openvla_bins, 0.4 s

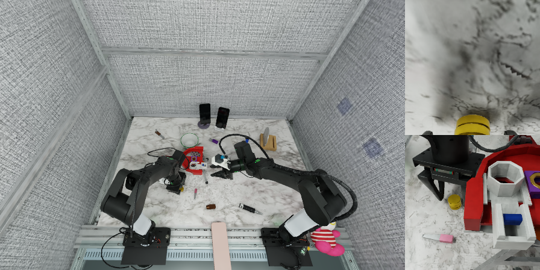R 51 175 817, -89 27 37, 1 -79 61, 39. L -114 278 872, 17 66 73, 30 -74 60, 52. Camera 882, 2 -62 -79

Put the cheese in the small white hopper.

128 128 128 128 128 128 100 128 130 130 128 128 128 136
